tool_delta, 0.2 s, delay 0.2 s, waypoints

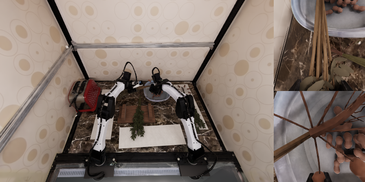R 150 813 671, -18 89 43, 91 31 -27, 13. L -14 785 681, 47 77 43, 21 37 -90, 52. Camera 896, 0 77 64, 100 0 0

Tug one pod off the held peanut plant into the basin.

R481497497501499500498 L500494501503500499461
